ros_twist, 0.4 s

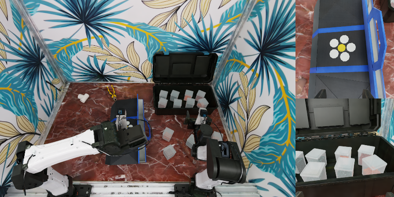R 371 -351 139, 99 -10 -10, -10 -99 -5, 92. L 201 32 252, 65 1 -76, 2 -100 0, 41. Camera -111 -66 884, 62 -1 -78, 0 -100 1

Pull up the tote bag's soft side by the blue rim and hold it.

right_twist: {linear: {x: 0.000, y: 0.000, z: 0.000}, angular: {x: 0.00, y: 0.00, z: 0.00}}
right_gripper: {position: 0.092}
left_twist: {linear: {x: -0.016, y: -0.073, z: -0.050}, angular: {x: -0.01, y: 0.10, z: 0.03}}
left_gripper: {position: 0.040}
